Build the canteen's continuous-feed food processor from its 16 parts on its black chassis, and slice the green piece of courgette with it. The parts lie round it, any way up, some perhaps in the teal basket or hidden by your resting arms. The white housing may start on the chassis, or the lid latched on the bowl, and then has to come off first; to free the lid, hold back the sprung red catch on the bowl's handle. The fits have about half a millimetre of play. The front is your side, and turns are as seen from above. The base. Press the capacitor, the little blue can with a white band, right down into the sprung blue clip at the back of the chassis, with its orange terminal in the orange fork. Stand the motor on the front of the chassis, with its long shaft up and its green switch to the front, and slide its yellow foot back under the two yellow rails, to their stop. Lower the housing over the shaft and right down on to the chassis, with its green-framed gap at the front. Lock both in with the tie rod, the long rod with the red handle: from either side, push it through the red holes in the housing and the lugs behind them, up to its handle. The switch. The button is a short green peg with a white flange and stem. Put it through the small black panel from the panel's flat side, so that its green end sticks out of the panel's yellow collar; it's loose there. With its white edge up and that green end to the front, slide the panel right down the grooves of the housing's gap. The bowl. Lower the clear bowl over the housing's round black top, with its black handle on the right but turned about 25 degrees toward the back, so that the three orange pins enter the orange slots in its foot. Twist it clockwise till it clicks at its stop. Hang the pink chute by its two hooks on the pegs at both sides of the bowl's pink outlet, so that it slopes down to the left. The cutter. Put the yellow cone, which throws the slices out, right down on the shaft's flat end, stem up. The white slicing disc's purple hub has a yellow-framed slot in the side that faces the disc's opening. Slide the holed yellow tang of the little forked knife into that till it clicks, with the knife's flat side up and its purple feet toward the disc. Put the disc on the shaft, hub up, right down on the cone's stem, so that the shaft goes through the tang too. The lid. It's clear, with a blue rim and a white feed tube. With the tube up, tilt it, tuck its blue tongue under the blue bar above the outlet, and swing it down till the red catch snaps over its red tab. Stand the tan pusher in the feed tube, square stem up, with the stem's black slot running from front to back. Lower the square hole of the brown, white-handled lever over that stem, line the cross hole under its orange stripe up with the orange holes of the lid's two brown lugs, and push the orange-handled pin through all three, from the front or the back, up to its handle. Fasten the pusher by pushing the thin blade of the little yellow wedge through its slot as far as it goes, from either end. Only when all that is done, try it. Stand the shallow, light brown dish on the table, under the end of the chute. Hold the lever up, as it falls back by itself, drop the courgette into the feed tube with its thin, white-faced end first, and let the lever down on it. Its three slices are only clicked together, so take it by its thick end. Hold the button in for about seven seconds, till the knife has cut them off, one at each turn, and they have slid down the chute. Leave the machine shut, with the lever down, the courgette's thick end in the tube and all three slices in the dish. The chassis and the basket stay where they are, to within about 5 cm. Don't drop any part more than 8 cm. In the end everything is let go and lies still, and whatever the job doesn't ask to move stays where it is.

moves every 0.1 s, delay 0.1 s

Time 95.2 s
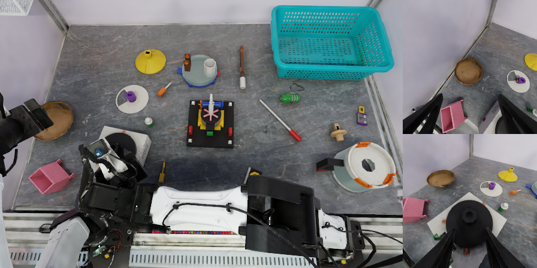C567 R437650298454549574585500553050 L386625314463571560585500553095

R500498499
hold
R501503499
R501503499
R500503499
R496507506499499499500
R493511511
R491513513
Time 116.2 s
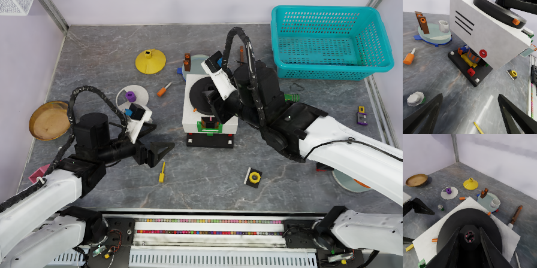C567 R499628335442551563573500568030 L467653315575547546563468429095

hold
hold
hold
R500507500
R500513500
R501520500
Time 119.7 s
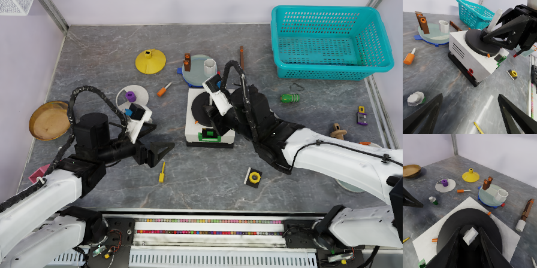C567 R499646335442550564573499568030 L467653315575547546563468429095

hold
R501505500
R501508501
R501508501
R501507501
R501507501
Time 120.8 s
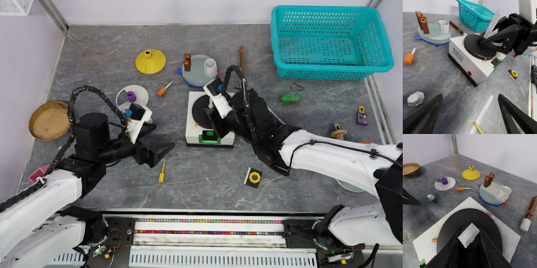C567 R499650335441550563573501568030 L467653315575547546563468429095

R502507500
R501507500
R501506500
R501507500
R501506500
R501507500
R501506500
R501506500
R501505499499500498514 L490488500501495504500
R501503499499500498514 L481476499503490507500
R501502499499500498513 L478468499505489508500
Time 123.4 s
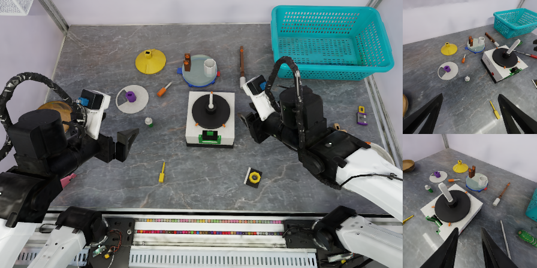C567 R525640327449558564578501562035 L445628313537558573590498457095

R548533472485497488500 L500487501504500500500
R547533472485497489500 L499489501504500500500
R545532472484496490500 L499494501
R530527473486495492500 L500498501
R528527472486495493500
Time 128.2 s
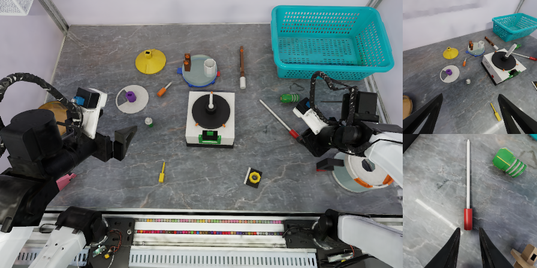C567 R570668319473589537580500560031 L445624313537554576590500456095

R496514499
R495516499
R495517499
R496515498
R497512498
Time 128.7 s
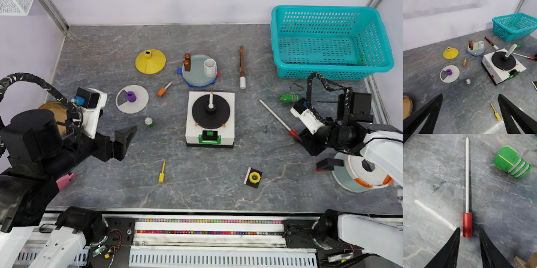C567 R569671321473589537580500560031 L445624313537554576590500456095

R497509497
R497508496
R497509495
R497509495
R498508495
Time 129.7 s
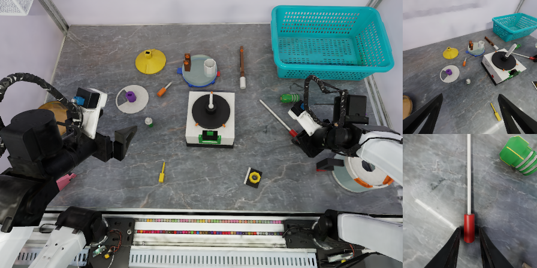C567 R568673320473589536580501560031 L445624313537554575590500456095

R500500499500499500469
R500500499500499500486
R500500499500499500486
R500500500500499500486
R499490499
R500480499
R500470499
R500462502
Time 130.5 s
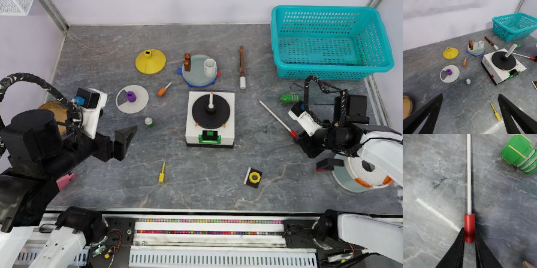C567 R568672319472590535580502560015 L445624313537554575590500456095

R500469504
R500481501
R500491499
R500493500
R500492503
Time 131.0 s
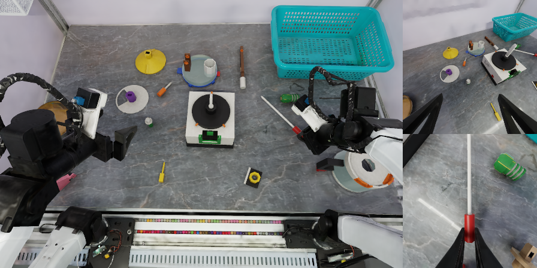C567 R568666319472590534580502560015 L445624313537554575590500456095

R500491504
R500491505
R500492505
R500495503
hold
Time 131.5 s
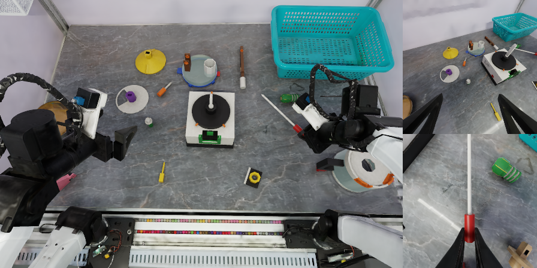C567 R568664320472589535580501560015 L445624313537554575590500456095

hold
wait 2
R500497501502493499490
R501494501505487499490
R500494501506481498490
R499496500507477498490
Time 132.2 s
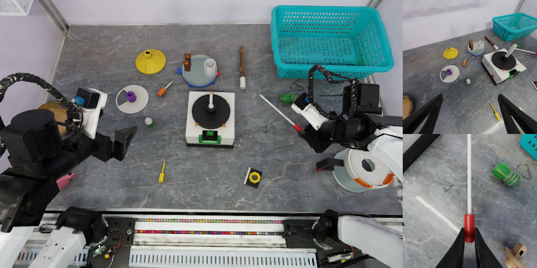C567 R568662320471589536575498566015 L445624313537554575590500456095

R497500499507475498490
R496503499506475499490
R495508498505474499490
R495509499505474499490
R494510499506474499490
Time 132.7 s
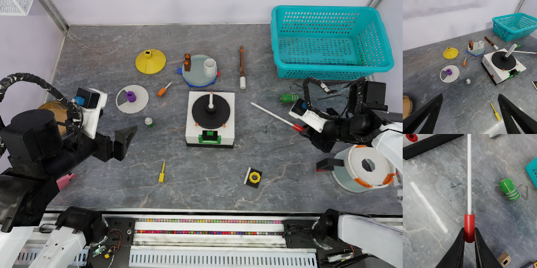C567 R568662321465587534553488584015 L445624313537554575590500456095

R494510499506474499490
R492510499506476500490
R492510499506477500490
R492508499505481501490
R492508500505482501490
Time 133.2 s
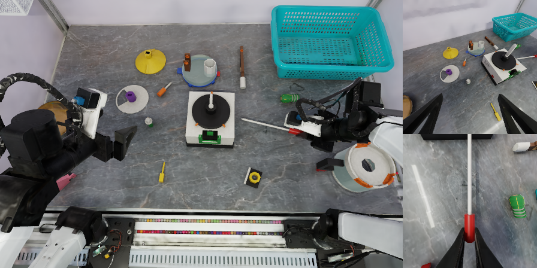C567 R566665321459587529525480595015 L445624313537554575590500456095

R491508500504482501490
R491508499504483501490
R493506498502488501490
R494504497501493502490
R495503497499497503490
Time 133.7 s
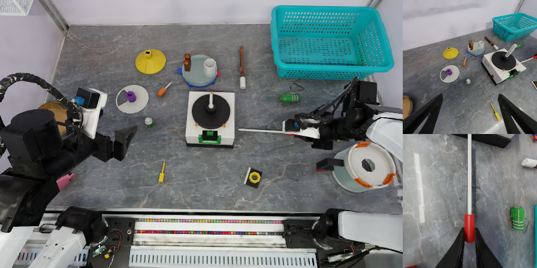C567 R565667322457586527506474596016 L445624313537554575590500456095

R495504497498498503490
R495504497498499504490
R495504497498499504490
R496503497498500503490
R497503497
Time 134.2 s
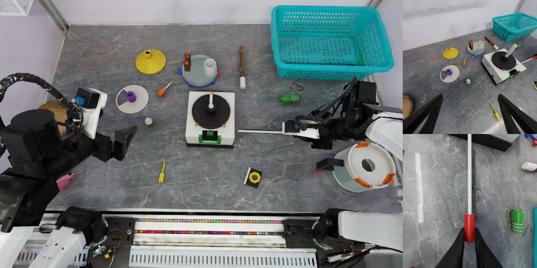C567 R564667322455585526504473596016 L445624313537554575590500456095

R498502497
R499502497
R499503497
R499503497
R500503497
R500503497
R500502497
R500502498
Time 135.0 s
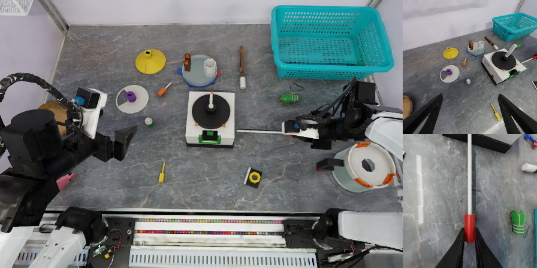C567 R563667322454585526505473596016 L445624313537554575590500456095

hold
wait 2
R498500500499499500490
R496500500
R496500500
R498499501
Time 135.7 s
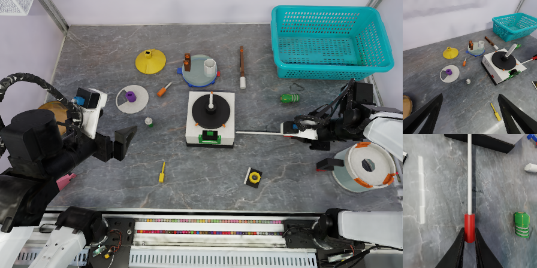C567 R562668322453585524504475597016 L445624313537554575590500456095

R500498502
R501498502
R501498502
R501498502
R501498502
R501498502
R501498502
R501499502
R501498502
R501498502
R501499501
hold
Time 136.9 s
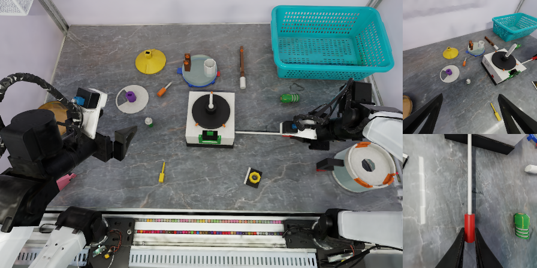C567 R562668322453585524504475597016 L445624313537554575590500456095

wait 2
R499500500
R498499500
R496499500
R495499501
R494499501
R494499501
R494499502
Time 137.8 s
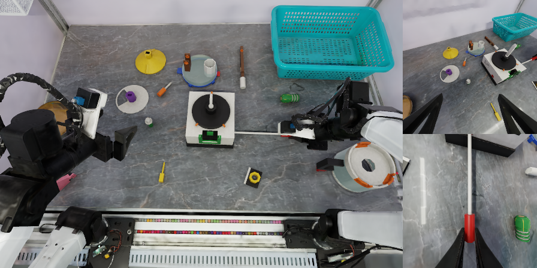C567 R560667322453585523504476597016 L445624313537554575590500456095

R494499502
R496500501
R498500501
hold
hold
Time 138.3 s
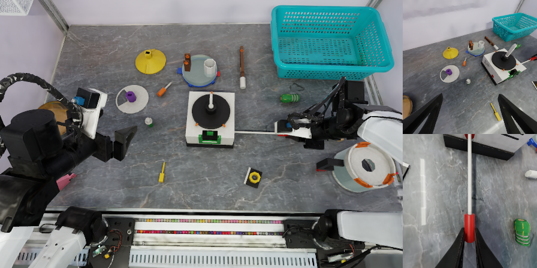C567 R559667322453585523504476597016 L445624313537554575590500456095

hold
R497500500
R493500500
R491500500
R490501500
R485502499
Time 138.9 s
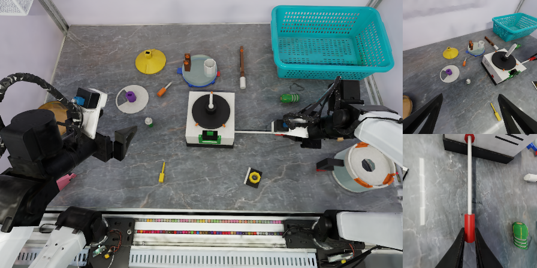C567 R556667322453585523503475597016 L445624313537554575590500456095

R480501499
R477501500
R477501499
R477502499
R476502499
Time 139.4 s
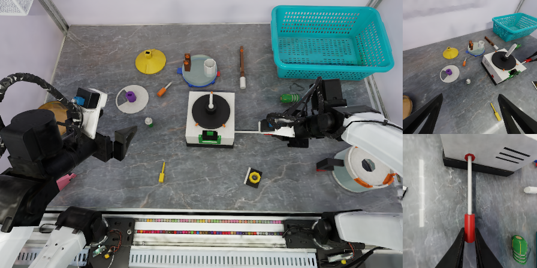C567 R547667323453585523502475597016 L445624313537554575590500456095

R485502499
R486502500
R487503500
R485503500
R489503501
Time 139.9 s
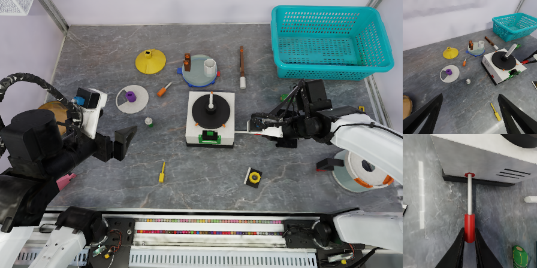C567 R540667323454586524503475597016 L445624313537554575590500456095

R490503501
R491503501
R490503502
R490502502
R489502502
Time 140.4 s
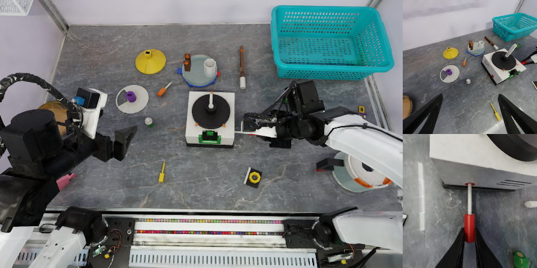C567 R536667323454586524504475597016 L445624313537554575590500456095

R491502502500500501490
R493502502
R496501502
R497501502
R497501502
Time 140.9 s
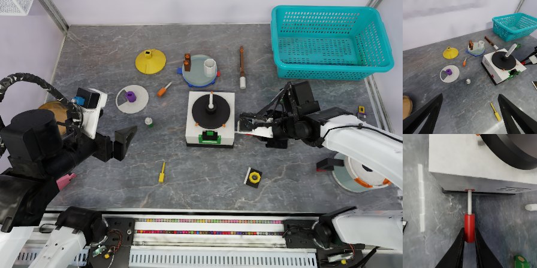C567 R534667323454585524505475597016 L445624313537554575590500456095

R498501502
R498501502
R499501502
hold
hold
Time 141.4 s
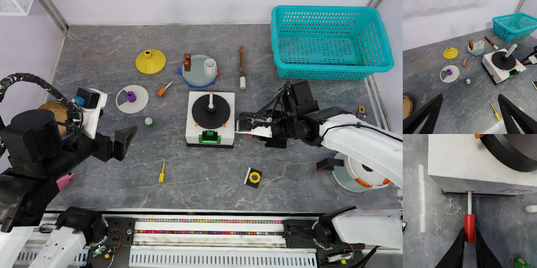C567 R534667323453585524504475597016 L445624313537554575590500456095

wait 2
R498500501
R496500501
R494499501
R494499501
R494499501
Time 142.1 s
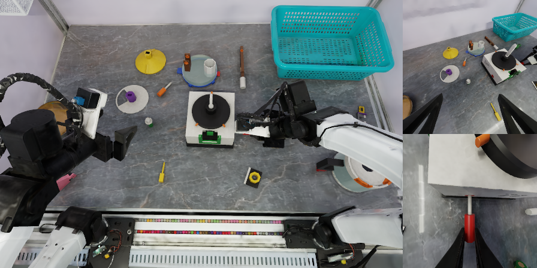C567 R532667323453585524503475597016 L445624313537554575590500456095

R495499501
R495499501
R495499501
R495499501
R495500501
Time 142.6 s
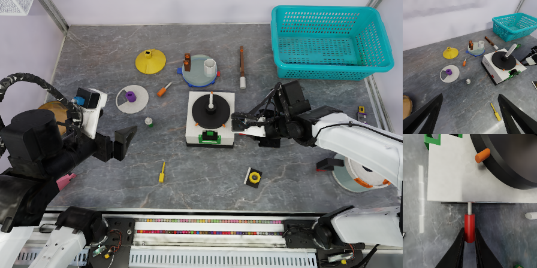C567 R529667323453585524503475597016 L445624313537554575590500456095

R497500501
hold
hold
hold
hold
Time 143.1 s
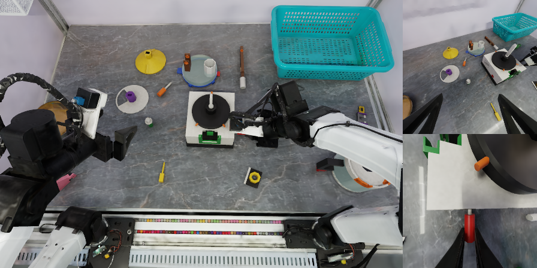C567 R528667323453585524504475597016 L445624313537554575590500456095

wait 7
R498499501
R495499501
R495499501
R494499501
R494500501
R495500501
R495499501501500501490
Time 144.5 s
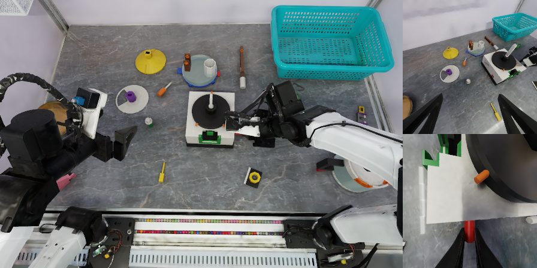C567 R526667323454585524504475597016 L445624313537554575590500456095

R495498501501499502490
R496498501
R497498501
R498498501
R498498501
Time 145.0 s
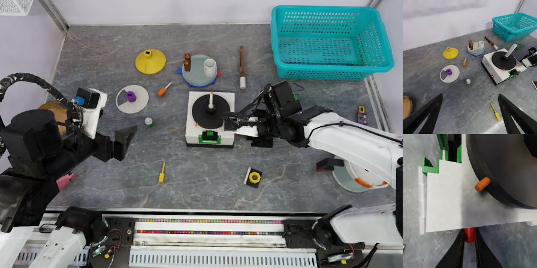C567 R525667324453585524504475597016 L445624313537554575590500456095

R498498501
R498498501
R498498501
R498498501
R498498501
R498498501
R498498501
R498498501
R498498501
R498498501
R497498500
R497498500
R497498500
R498498501
R498498501
R498498501
R498498501
R498498501
R498498501
R498498501
R499498501
R500499501500500501514 L498513507498504502500
R502499502501501500514 L497526514495509503500
R502499502501501500512 L498530516495511504500
R510499496498502497500 L501535516495515504460
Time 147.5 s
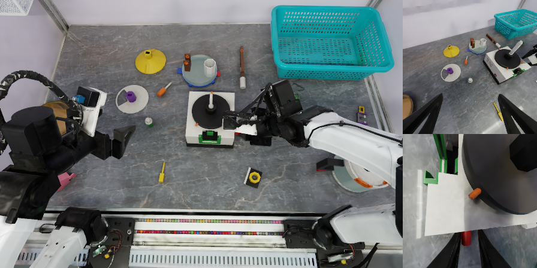C567 R523666325449582525504473596028 L442629316536558573590500456095

R514496494498502496500 L503533515498518504460
R517493493498502495500 L503529515500518503460
R520490492498503494500 L505531516500518503469
R522488491498503494500 L509532516500519503479
R522491490497503493500 L509529515501517503494
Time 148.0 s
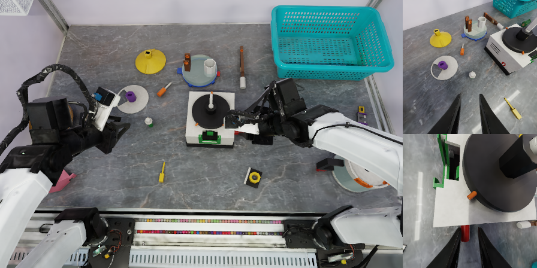C567 R523662325447580526503471596028 L441645322543568559582498443028

R524492481491506486500 L513528515501516503500
R526492474486510480500 L518526515501515503500
R527493466484514475500 L516517511501512502500
R529497457482516472500 L512507506502508501500
R530506448480518469515 L506496504504505500500
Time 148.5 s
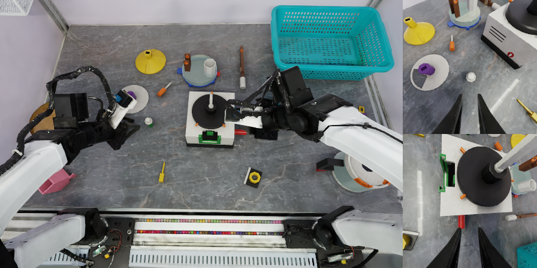C567 R524653323453584526505473596028 L444657326548572549573498431026

R533510446480519467515 L505495503503504499500
R533512445481520466508 L505497501502503499500
R534513446482521466500 L505497501501503499500
R535516448483521465500 L505497501
R536519453485520465500 L504498500
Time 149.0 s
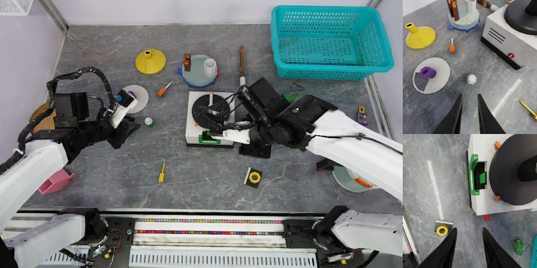C567 R522652307475596515514489598043 L445657327549571550571501430026

R537516463488517469500 L503498501
R537514470490515471500 L502499501
R536511475492513472500 L501499501
R533510477493511473500
R533509478494509475500
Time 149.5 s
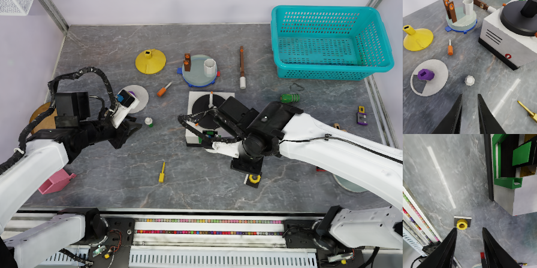C567 R522657297495600503527499596043 L446657327551571549570500428026

R534507482495508476500
R535506485495507476500
R535506486494506475500
R535507486494506475500
R535506485494505475500
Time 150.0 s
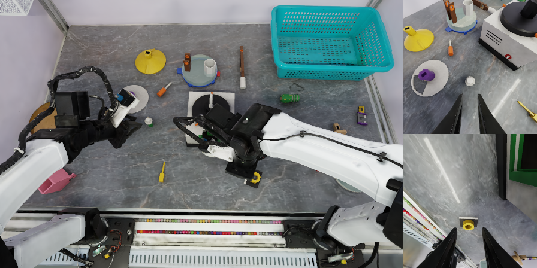C567 R522660294505600496535502594043 L446656327551571550570500428026

R535502486496503478500
R534499488497501480500
R534496489498500482500
R533496490498500482500
R533496490498500482500
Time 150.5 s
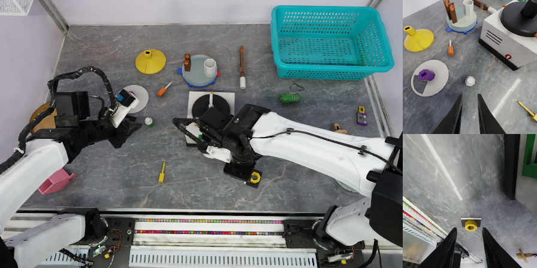C567 R522662293510599493538503592043 L446656327551571550570500428026

R533496490498499483500
R531496490498499484500
R527497491498499486500
R523497492498499488500
R518498492497499491500
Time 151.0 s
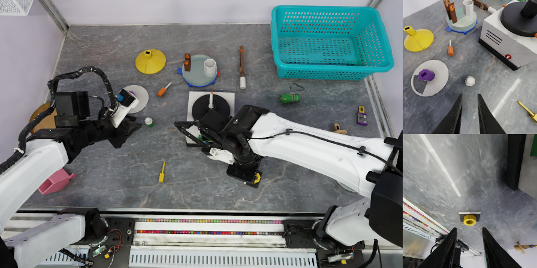C567 R526662292518598493539500592043 L446656327551571550570500428026

R513499493497500494500
R508499495497500496500
R505500496
R502501498
hold
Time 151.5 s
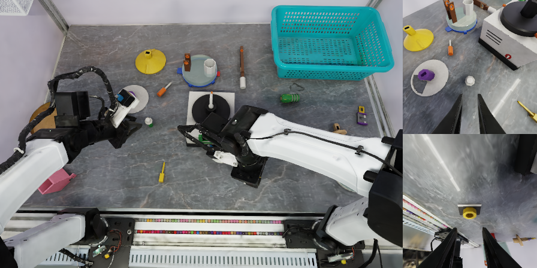C567 R530661290525596491538499592043 L446656327551571549570500428026

hold
hold
L501502504501505500500
L502504508501510500500
L504505510501514500500
L506504510502517499500
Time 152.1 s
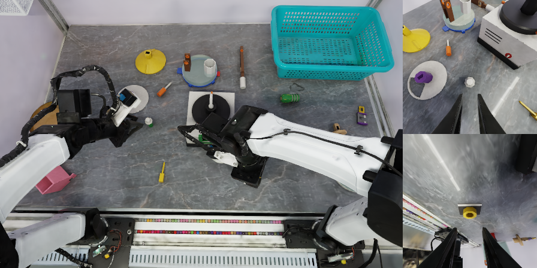C567 R530661290525596490538499592043 L446658328553572546566499425026

L508504507502514499500
L510505504502509499500
L510506501502505499500
L508503501502503499500
L508504502502502499500
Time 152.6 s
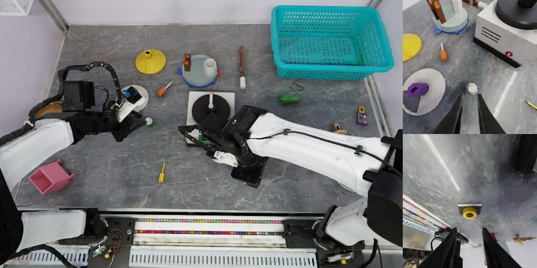C567 R530661290525596490538499592043 L448660331557571540557500418026

L507506502
L507508503
L507509503
L505508502
L502506500
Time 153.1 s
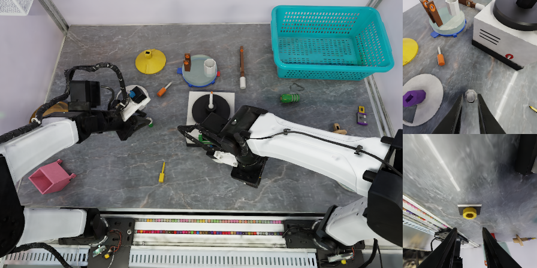C567 R530661290525596491538499592043 L451661333559571539555501417026

L500505499
L499505498
L499506498
L499506497
L499506497
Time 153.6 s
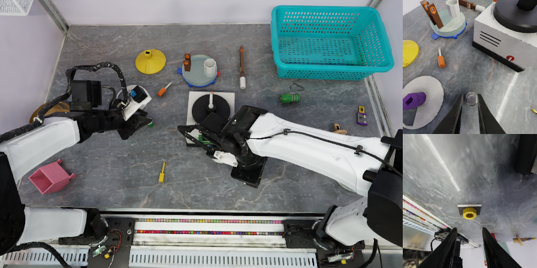C567 R530661290525596491538499592043 L452661333559570540555501417026

L499505497
L499503499
hold
hold
hold
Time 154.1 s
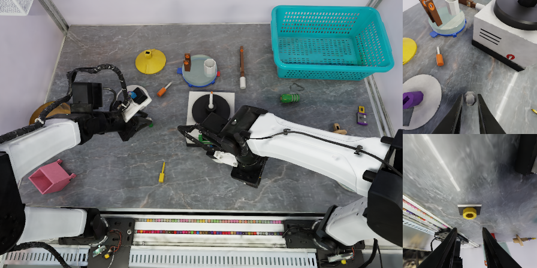C567 R530661290525596491538499592043 L452663333559570540556501417026

L500501500500500500475
L500501500500500500475
L500500500500500500489
L500500499500500500489
L500501499499500500489
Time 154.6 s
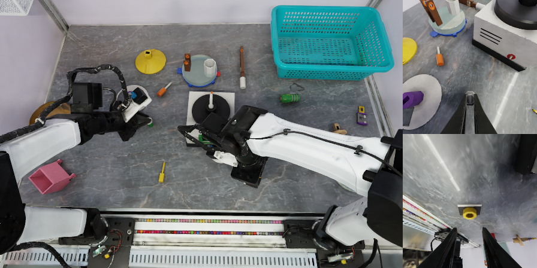C567 R530661290525596491538499592043 L452663333559570540556501417013

L500490499
L500480499
L500471499
L500461500
L500465503
L500475502
L500486499
